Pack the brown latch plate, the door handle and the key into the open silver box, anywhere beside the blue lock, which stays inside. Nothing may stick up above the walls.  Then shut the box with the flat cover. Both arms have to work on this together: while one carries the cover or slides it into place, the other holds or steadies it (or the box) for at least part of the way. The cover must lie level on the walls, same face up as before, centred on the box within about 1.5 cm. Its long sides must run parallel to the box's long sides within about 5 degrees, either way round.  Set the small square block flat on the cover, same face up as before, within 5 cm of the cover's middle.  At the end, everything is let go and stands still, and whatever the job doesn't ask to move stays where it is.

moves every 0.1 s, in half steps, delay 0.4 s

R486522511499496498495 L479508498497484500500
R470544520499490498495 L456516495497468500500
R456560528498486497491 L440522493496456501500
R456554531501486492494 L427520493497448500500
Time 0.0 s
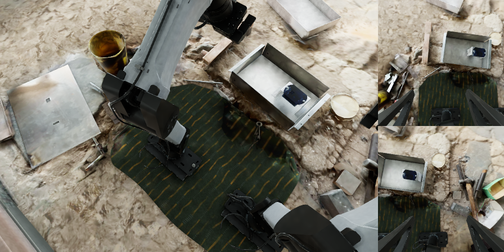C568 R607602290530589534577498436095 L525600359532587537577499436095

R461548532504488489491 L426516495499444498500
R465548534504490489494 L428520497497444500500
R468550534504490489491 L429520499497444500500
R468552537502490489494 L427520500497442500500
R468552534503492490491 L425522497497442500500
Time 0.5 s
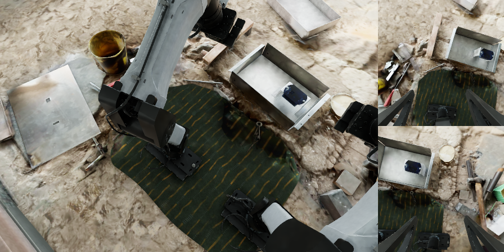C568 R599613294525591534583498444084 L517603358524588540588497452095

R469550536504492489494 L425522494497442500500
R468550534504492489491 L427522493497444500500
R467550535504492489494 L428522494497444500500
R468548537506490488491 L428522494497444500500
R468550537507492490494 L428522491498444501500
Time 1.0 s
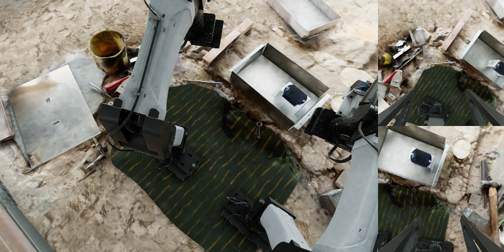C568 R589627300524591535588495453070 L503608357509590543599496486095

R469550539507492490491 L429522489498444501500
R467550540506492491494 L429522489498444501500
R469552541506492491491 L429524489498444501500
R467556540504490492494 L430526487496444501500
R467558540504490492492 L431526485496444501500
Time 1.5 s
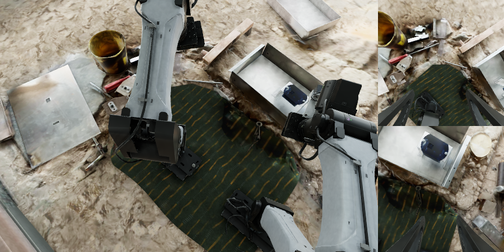C568 R579642306523591536593491464055 L488614356494592540597496524095

R466556541504490492494 L432526483497444500500
R464556542504490492491 L434530482496444501500
R464558542504490492494 L434532482496446501500
R479536531505496494500 L436532481496446501500
R494514522508500494500 L436532481496444501500
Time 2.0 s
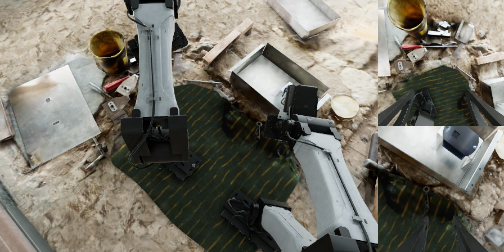C568 R571654312522590537595488473044 L476618354483593534585497553095

R504496515508504494500 L437532480494444499500
R506494508506504495500 L439534479496444498500
R504498502 L439536476496444498500
L441536472496444498500
L443534471496444498500
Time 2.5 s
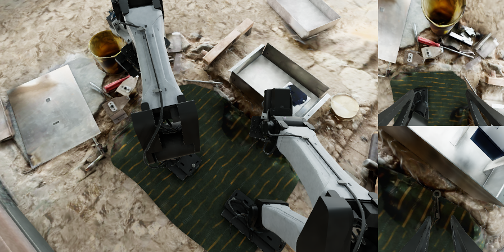C568 R565662317522589539597486478037 L463624351474594523559497581095

L444536469496444498500
L446536468496446498500
L447538467496446498500
L449538466496444498500
L451538465495444496500
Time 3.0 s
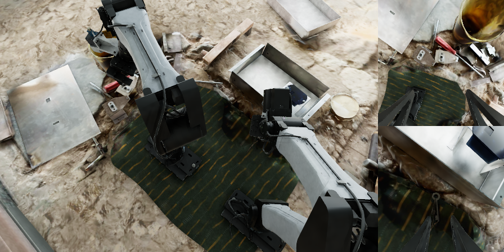C568 R566662318523589540596485477037 L452631347471595512528497596095

L449540463495444496500
L451540462495444496500
L467528470494460499500
L471526472494464499500
L474524472494466499500
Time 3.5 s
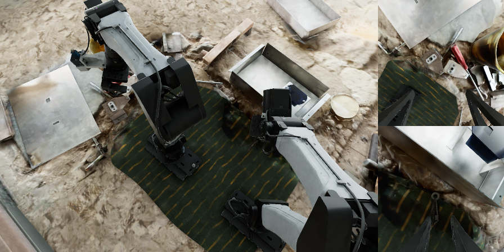C568 R566662318524589540596485477037 L442638343472596501493497600095

L473526468493464498500
L482522473492474496500
L486518475493478498500
L489516476493480498500
L488514474493478498500
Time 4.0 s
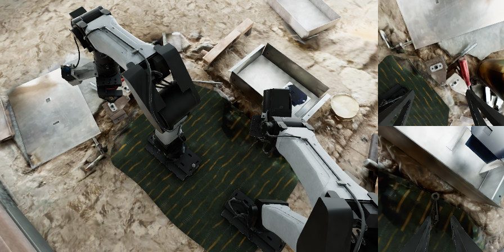C568 R566662318524589540596485477037 L435642339474596495470497595095

L489516476492480496500
L489516476492480496500
L488514477493480498500
L490510480493482498500
L494504482493488498500
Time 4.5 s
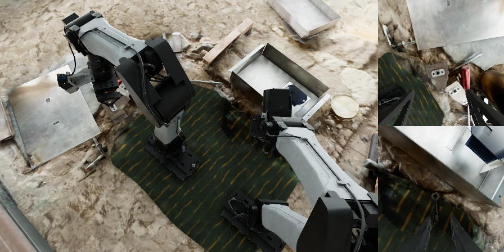C568 R566662318524589540596485477037 L432645338476597492460497592095

L498502484493492498500
L499498486494494499500
L499496486494496499500
L499496486494496499500
L500498487494496499500
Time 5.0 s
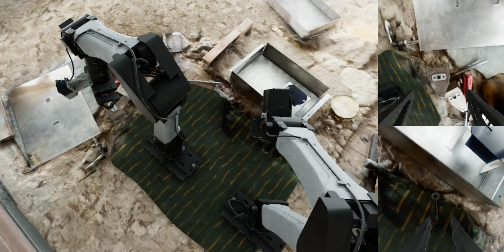C568 R566662318524589540596485477037 L430647337478597490452499588095

L503498490
L504500492
L504500495
hold
hold
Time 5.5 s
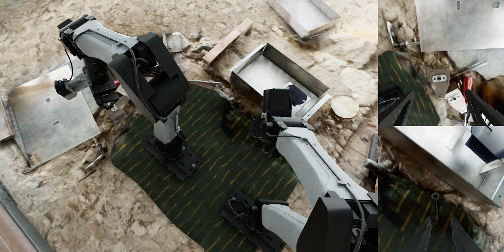C568 R566662318524589540596485477037 L429647336478597489451499587095

hold
hold
hold
R497518502 L500530503500494500492
R496538505 L499560506500486500492
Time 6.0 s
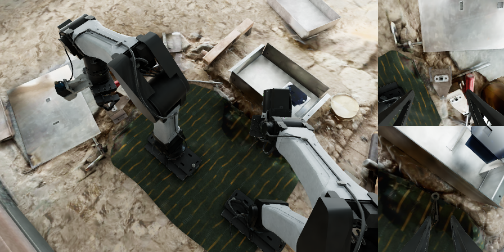C568 R566662318524589540596485477037 L430647335478597487450501587095

R498542507 L499570506500486500495
R498550511 L501584504501490502500
R499550518502502503500 L496584508504494505500
R497544520 L494576509505498506500
R498538517 L493562510505500506500
R499532516 L491546512505500506500
R500522513 L493530510505500506500
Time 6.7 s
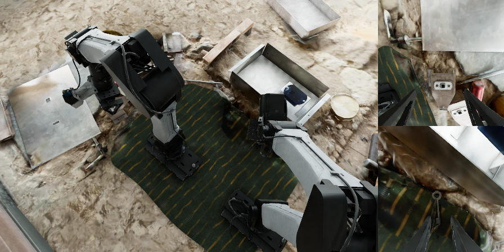C568 R565670317523589538596484478037 L430659334481597483444503583087

R500514510 L496520508
R499512506 L501514504
R500512503 L504510502
R500512500 L507512500
R500510500 L509512498
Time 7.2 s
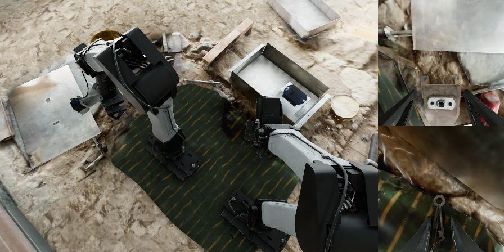C568 R565675319523589540596485477037 L429667335480597485443501582087

R499510498497502500463 L507508500499502498460
R500510497497502500463 L502504503500502500460
R504508495496502498479 L500500503500502500460
R504508492494502499479 L500500500500502500460
R504508492496500498479 L500500500500500500460
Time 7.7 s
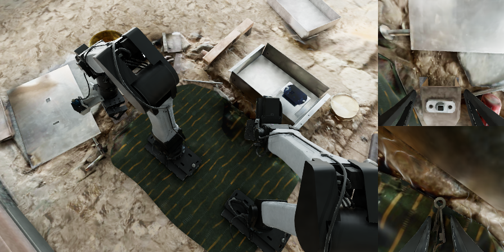C568 R565675320523588541596486477029 L429668335479597485443501582078

R504508492 L500500500500500500460
R504466492 L500462500
R504424492494502499490 L500424500
R504384495500508503490 L507388502500512500490
R502354503508516507490 L511364504504520502490
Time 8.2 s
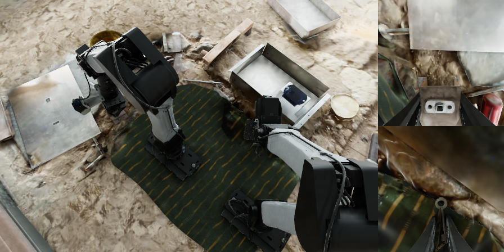C568 R564675320522588542596487477022 L430668335479597485443501582060

R503350498510524510490 L524360499500534500490
R502360486506530515490 L535366493498542497490
R502392479502528513490 L534410492495534494490
R500418477501522512490 L529450488495522494490
R500442477502516509490 L522478489497512492490
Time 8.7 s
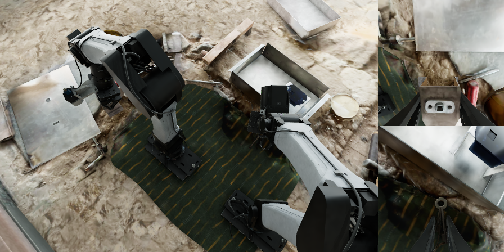C568 R564660322522588542596489473022 L429654337476596488447498585060

R502450483502512506490 L514486495499508496490
R501448492506510505490 L507484500503506498490
R502444499510510503490 L506484501
R500446500511508504490 L504484502
R503448500510506503490 L500484503
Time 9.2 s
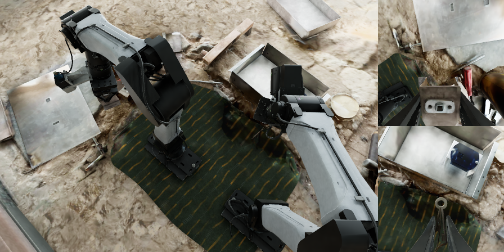C568 R564645320522589539592495460022 L432642336476596488460501592060

R503448500511506502490 L497488502
R501450502511506502490 L498494501
R501456502511504502490
R501460502511502502490
R501462502510502500490
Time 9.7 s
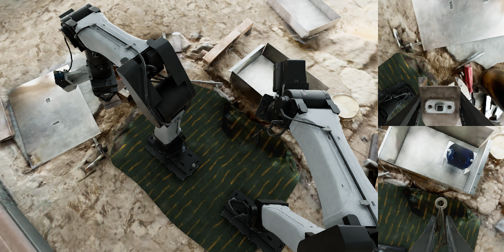C568 R564641320522590538590496456022 L433640336477597490463501593060

R501462502510502500490
R501462504512500499490
R504464505512500499490
R502468503510500500490
R501478502507500500490
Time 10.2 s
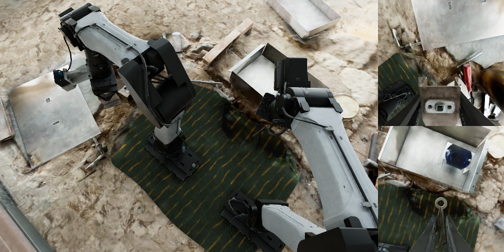C568 R564640319522590537589497454022 L433640336477597490463500593060

R501492502
hold
hold
hold
hold
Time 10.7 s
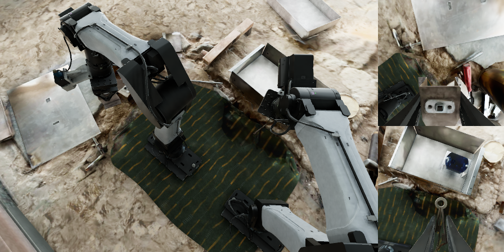C568 R564635320522588542589500454022 L433640336477597490463500593060

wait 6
R513506528500504500490 L504500502500504500490
R527510552502508499490 L508498504500508500490
R533508570503508498490 L509496506500510500490
R536502583506508498490 L513496508499516498490
R538496589510508497490 L518496507497520500490
R537494585510508497490 L519498508498520497490
R538498584509508496490 L523496508498524497490
R540498585509508496490 L525498506496526495490
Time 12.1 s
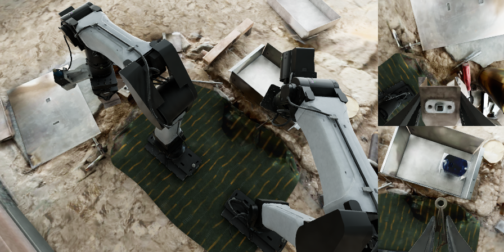C568 R569638327524589538586498449022 L434639337475597492465499594060

R538500584509508496490 L526498505496526495490
R540502583508510494490 L529498505496528495490
R543502583506510495490 L530500507495528496490
R540500580506510495490 L530500507495528496490
R543502580506512495490 L533502507494530495490
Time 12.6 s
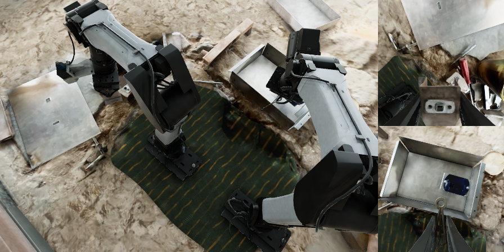C568 R577639343527588539583499444022 L437636339473596496477498597060

R542506579506512495490 L536502508495534494490
R541508574505512496490 L536502508495534494490
R539526568500512497490 L543502510495536494490
R537542562499514498490 L547502512494540495490
R530546550497512500490 L546504511494536495490
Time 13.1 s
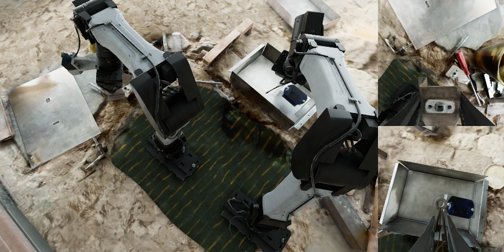C568 R584640359531586540580500440022 L441634341472596500493499600060

R519566528492508503490 L548504511494536495490
R511576512492506503490 L552506513495538496490
R506578505494504505490 L552506513495538496490
R502588506495504506490 L558508514495538496490
R500602503493502508490 L559508515495538496490
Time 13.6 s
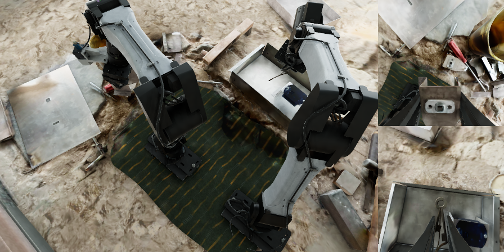C568 R590646371533586539576500435022 L448632344473596505513499599060

R498604504492502509490 L558510514494536495490
R497584502495500506490 L566510518494538495490
R496560505 L576510520495542496490
R495536504 L562510516495534496490
R497528500 L564510515496534498490
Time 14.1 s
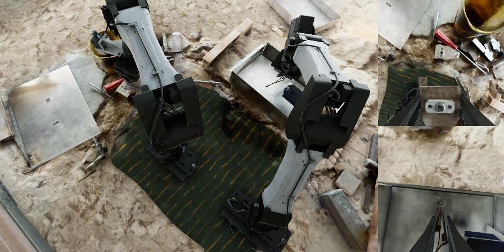C568 R592661371531589533575498434022 L460631348475596512539499592060

R496526498 L568510514494536499490
R496524495 L561510511494532499490
R496524495 L564510512494532499490
R496524495 L568510514497532500490
R496524495 L562510513497530500490
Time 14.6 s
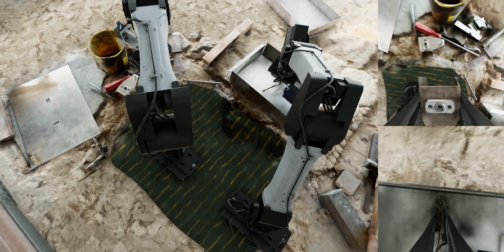C568 R592666372531589534575499434022 L473631353479596517561499579060

R498522494495502504516 L568510517497530500490
R498518491494502502516 L570510520498530501490
R497514490494502502514 L567510522498528501490
R502484486493502498500 L569506525501528502490
R504456485496502495500 L571500527506526501490
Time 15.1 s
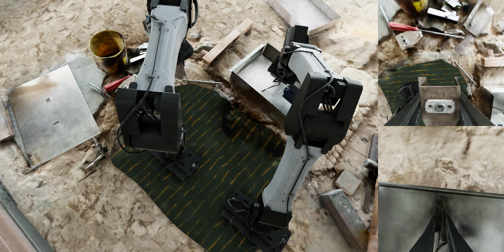C568 R591667373530589535575500434022 L486631355484596521578499563060

R503432488500500493500 L575498529507528500490
R504404489503500490500 L579498528508530501490
R506374495509500488500 L582500528508528501490
R507354500513500488500 L581500527507528502490
R510348487514502489500 L583500527508528501490
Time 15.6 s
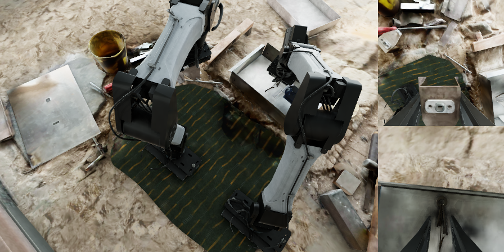C568 R590667373529589534575501434036 L502632356489597523591500542060

R511352474514502492500 L586498528508530501490
R512366463512502496500 L582498526508530501490
R516392445507504500500 L587500525508530501490
R518416431504504505500 L589500525510532503490
R513436425500502507500 L587500525510534503490
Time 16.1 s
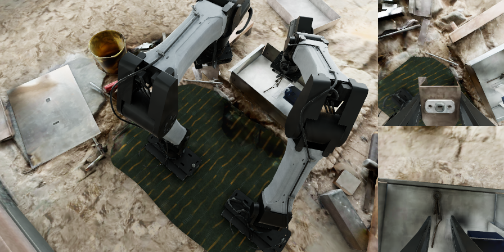C568 R591656368531590531574497433036 L518632358495596527598499521060

R508448418498500511500 L589502528511534502490
R506450418498500511500 L590502530511536502490
R503450425500500513500 L590502530510536500490
R503448425501500512505 L595504536510536500490
R503450425500498513505 L596504540508536501490
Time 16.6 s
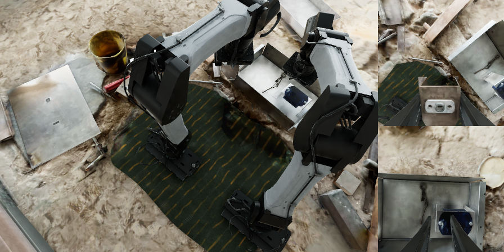C568 R595649356530592525571496429036 L533632360500595530600499502060

R502454423498498511500 L596506540507538500490
R504454422498498511500 L595510546507538500490
R502458420498498511500 L592512548506538498490
R501458422498498511500 L593512550506538498490
R496458448503496508500 L592516556505538496490
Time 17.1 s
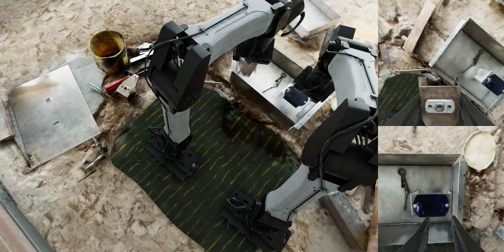C568 R599648337521597515567497426040 L551633365507594533598501479060

R490460477505494504500 L592518558503538498490
R488462497510492500500 L589520561502536496490
R490462503510492497500 L583532560500534497490
R492462506510492497500 L575546556499532498490
R490462507510494497500 L564550555497530500490
